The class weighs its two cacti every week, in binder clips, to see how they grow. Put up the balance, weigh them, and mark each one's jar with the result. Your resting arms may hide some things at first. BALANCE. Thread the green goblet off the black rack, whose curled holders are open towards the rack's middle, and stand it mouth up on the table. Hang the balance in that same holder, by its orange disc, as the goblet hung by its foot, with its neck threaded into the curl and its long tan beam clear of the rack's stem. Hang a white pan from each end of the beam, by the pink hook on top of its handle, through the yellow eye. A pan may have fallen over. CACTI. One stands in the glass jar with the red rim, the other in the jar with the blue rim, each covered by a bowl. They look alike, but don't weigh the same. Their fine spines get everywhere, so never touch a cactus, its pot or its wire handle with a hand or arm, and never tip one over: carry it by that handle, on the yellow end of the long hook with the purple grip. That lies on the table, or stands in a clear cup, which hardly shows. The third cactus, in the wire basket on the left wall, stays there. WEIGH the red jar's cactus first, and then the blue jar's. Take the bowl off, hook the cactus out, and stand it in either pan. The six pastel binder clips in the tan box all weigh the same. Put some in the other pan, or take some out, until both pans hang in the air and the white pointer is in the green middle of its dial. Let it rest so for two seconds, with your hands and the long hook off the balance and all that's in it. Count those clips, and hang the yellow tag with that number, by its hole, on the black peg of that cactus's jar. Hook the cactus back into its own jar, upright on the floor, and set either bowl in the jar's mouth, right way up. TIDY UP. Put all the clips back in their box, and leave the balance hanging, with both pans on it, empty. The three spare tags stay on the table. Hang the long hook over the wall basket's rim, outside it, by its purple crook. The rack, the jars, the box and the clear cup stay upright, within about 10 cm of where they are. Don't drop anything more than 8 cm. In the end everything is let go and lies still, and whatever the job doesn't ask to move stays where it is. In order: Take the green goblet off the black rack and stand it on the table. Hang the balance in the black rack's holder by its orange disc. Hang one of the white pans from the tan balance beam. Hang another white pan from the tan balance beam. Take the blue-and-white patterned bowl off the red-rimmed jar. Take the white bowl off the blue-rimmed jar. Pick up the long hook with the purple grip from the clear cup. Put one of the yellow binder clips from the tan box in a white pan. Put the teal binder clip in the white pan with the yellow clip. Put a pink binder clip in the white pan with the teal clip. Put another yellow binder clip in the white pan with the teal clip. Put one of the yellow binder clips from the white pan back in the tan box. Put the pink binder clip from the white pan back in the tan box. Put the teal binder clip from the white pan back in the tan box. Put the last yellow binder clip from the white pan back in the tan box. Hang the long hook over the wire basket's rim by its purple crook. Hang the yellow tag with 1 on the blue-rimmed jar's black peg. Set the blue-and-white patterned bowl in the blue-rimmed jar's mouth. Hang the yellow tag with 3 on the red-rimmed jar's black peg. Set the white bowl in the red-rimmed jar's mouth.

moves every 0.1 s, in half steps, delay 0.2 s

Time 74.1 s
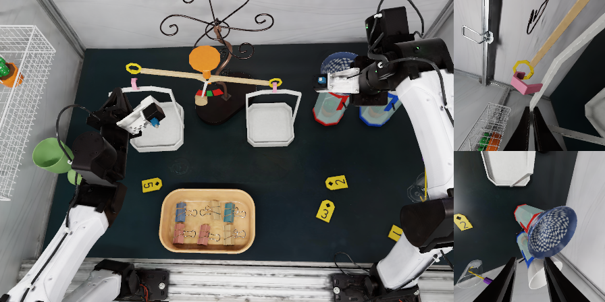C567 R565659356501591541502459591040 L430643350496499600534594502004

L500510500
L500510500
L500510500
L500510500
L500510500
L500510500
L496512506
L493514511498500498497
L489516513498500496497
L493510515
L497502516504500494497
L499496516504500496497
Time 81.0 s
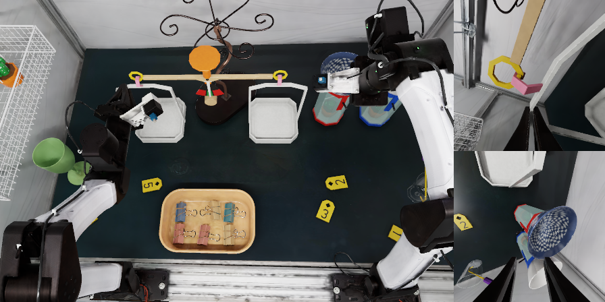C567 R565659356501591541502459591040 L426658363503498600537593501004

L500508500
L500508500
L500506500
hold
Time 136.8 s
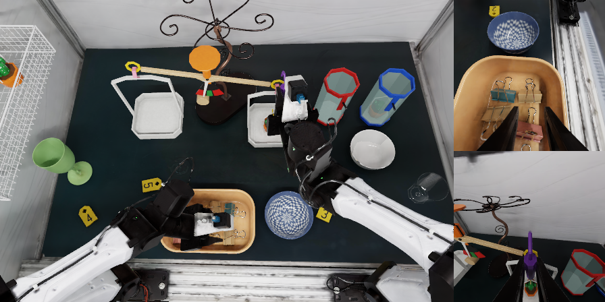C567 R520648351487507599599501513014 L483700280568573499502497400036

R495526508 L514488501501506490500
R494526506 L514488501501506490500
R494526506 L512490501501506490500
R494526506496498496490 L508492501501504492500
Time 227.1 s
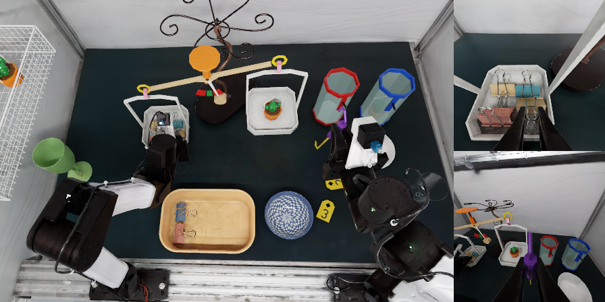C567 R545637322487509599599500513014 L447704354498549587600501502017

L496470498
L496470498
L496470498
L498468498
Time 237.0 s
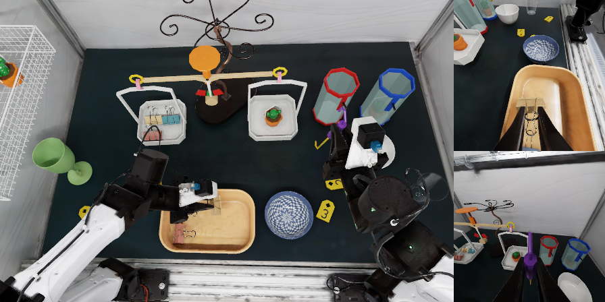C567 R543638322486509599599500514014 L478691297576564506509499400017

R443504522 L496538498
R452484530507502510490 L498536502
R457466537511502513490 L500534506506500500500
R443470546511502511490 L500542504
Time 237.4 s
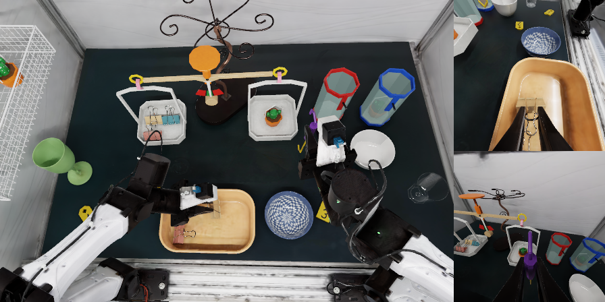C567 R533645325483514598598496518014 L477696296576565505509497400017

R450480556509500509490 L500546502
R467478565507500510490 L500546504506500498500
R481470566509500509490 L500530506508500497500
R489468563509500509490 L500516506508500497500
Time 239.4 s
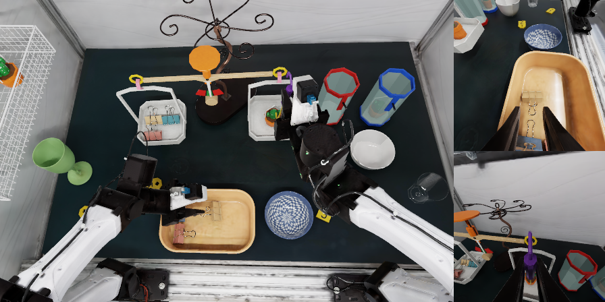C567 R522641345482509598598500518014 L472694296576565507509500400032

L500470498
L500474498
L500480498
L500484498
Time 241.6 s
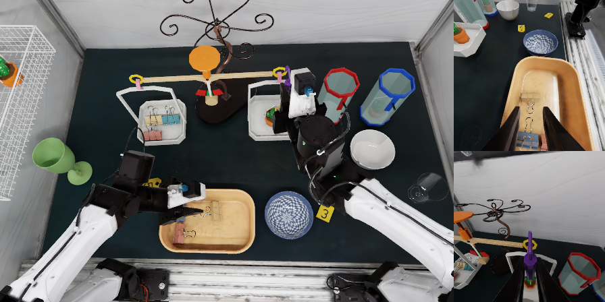C567 R522642350483510598599500517014 L472690296576565506509499400032

R495492514
R495490514
R497492508
R496496504
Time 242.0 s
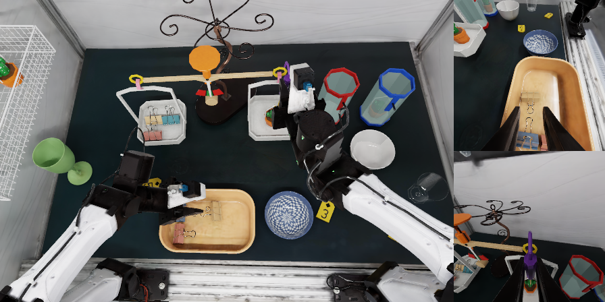C567 R521640352483509598598501517014 L472690296576565506509499400032

hold
R498504500
R498504498
R498504498
R498504500
R500504500
R500504500
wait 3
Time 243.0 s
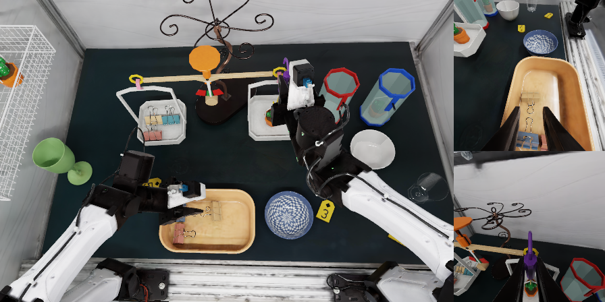C567 R521640353482509598598501518014 L472690296576565506509499400032

hold
R502492496
R502478494
R500462494
R500444494
R501436492
R501434490
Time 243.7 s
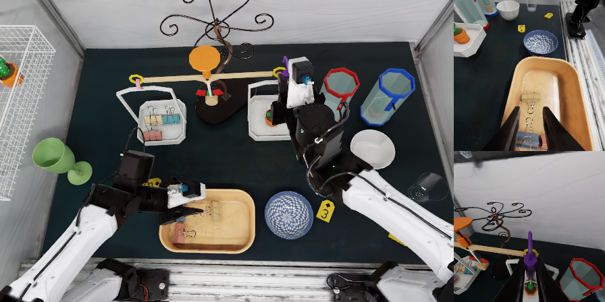C567 R521636353482510598598500518014 L472690296576565506509499400032

R501430490
R501430488
R501430488
R499432486
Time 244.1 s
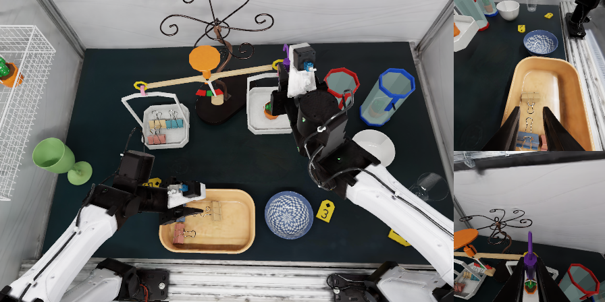C567 R520628354482510598598500518014 L472690296576565506509499400032

R500442478
R502448470
R506464447
R515468429
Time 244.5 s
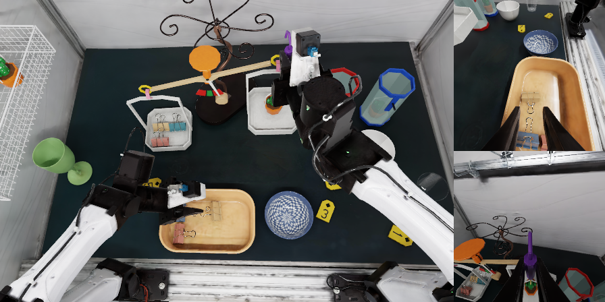C567 R520621353482511598598499519014 L472690296576565506509499400032

R523462410506504506490
R529468406506504506490
R530472414504506504490
R528476422502506504490
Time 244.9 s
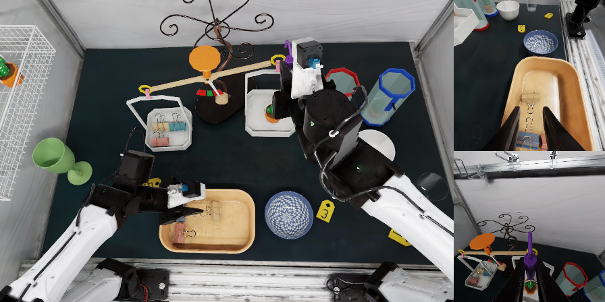C567 R520617340479510597598499521014 L472690296576565506509499400032

R536474441498508502490
R543472457496510500490
R560472496492512499490
R570464523490510499490
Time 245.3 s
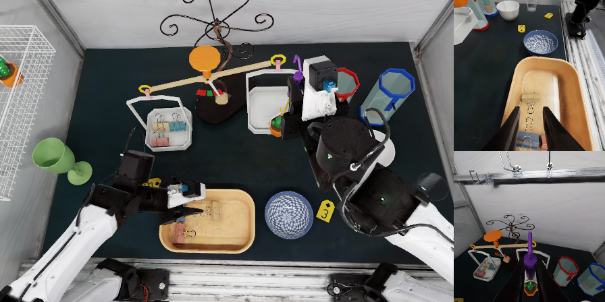C567 R523614332481511597598498520014 L472690296576565506509499400032

R562466527492508501490
R551472534492502501490
R537480537490496499490
R529484534492496499490
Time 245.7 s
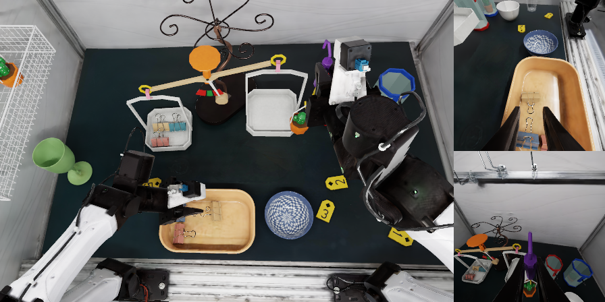C567 R534608336488515598599497513014 L472690296576565506509499400032

R535474536494496500490
R535466536496492500490
R528464532498492500490
R535464538500494502490
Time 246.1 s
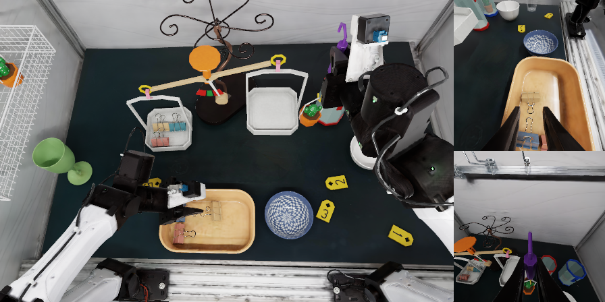C567 R541606344488521597599497513014 L472690296576565506509499400032

R531466540500492502490
R523470534500492502490
R529472542502492502490
R531474546502492502490
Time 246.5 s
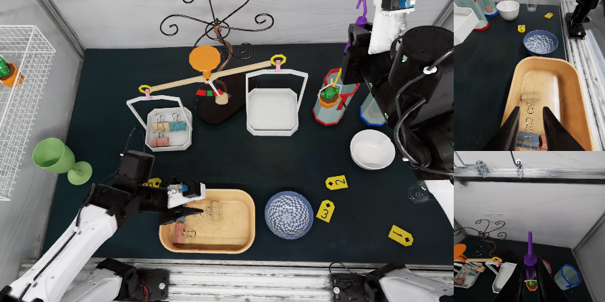C567 R550602352490522597599497511014 L472690296576565506509499400032

R523474538502492502490
R527480542502496502490
R523486538500496502490
R523486540
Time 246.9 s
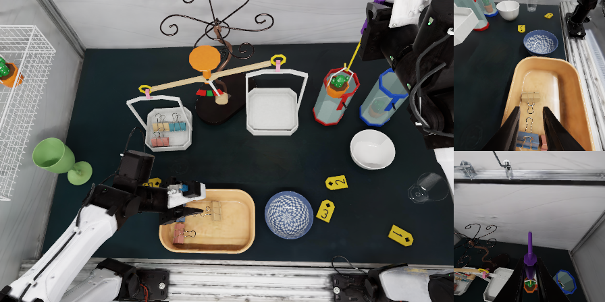C567 R556600360490524597599498511014 L472690296576565506509499400032

R516488527
R509494519502498504490
R507492516
R511490519504500504490
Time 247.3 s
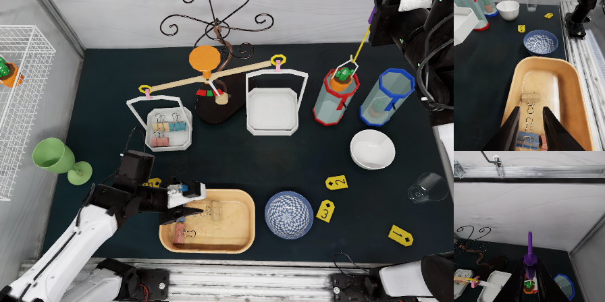C567 R560601366489526596599499512014 L472690296576565506509499400032

R511488519
R507488516504500502490
R505486514
R507486512504500502490
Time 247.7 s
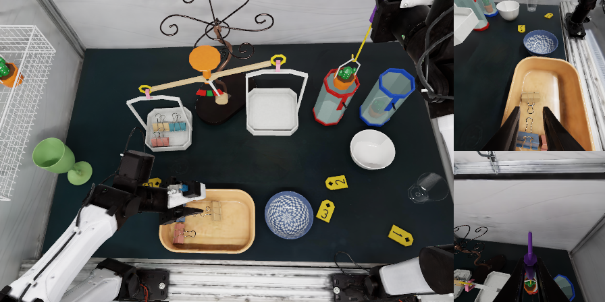C567 R562603369489527596599499511014 L472690296576565506509499400032

R509486511
R507488510504502502490
R502488506
R500484502
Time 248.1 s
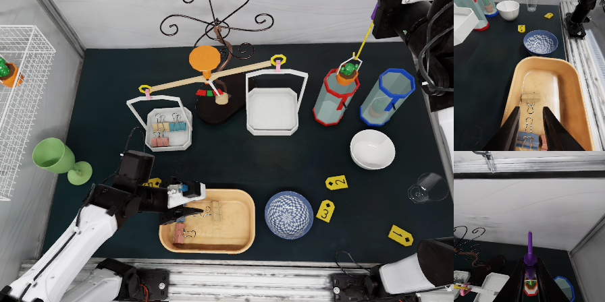C567 R563603371490528595599500511014 L472690296576565506509499400032

R500482500506500502490
R500482500506500502490
R500482500506500502490
R500482500506500502490
R500484500506500502490
R500488502
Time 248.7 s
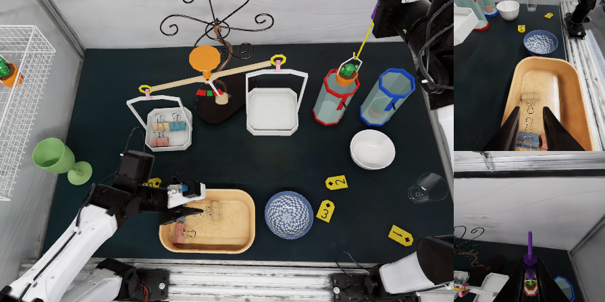C567 R563603372490528596599500511014 L472690296576565506509499400032

R500490502
R500490502
R500492502
R500494500
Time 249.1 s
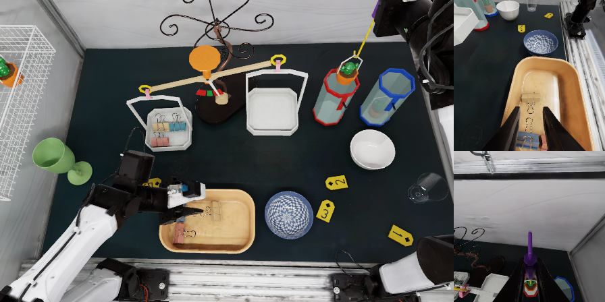C567 R563602372490527596599500510014 L472690296576565506509499400032

R500496500
hold
hold
hold
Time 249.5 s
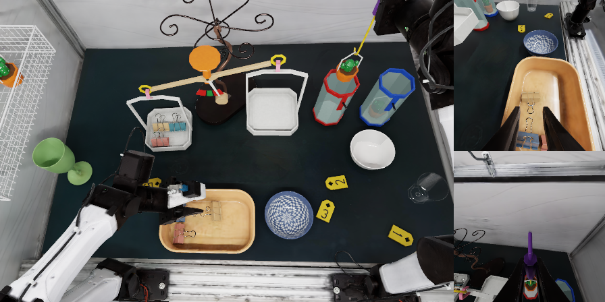C567 R563602372490526596599500511014 L472690296576565506509499400032

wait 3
R500516500
R500530500
R502546500
R502544496
R503534492
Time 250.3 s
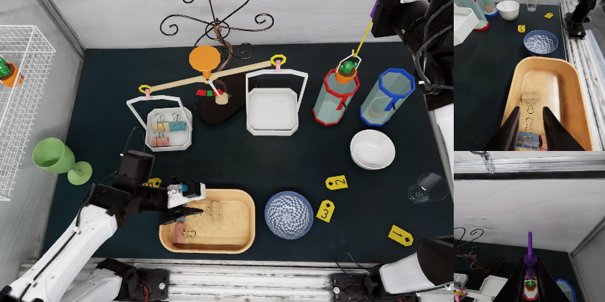C567 R563608373490528595599500511014 L472690296576565506509499400032

R501526490510500501490
R501530490510500501490
R501534492510500501490
R500542494510500501490
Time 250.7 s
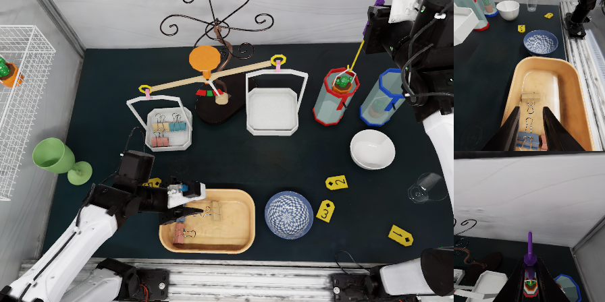C567 R564618373490530595599500510014 L472690296576565506509499400032

R500548494510500501490
R500552494510500501490
R500552494510500501490
R500546496512500501490
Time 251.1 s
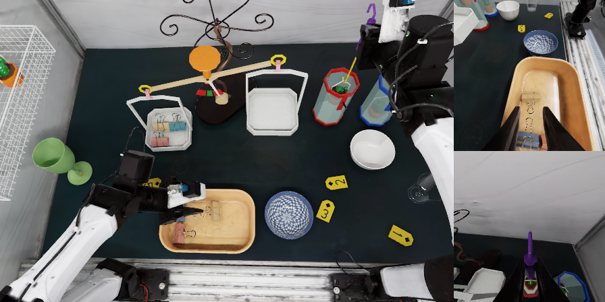C567 R564631373490531595599500510014 L472690296576565506509499400032

R500540498512500501490
R498530500512500501490
R498524500512500501490
R498518500512500501490
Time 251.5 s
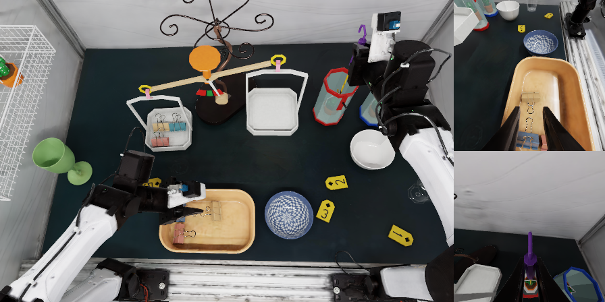C567 R564643373490531595599500510014 L472690296576565506509499400032

R500522500508500501490
R500526500
R500528500
R498526500
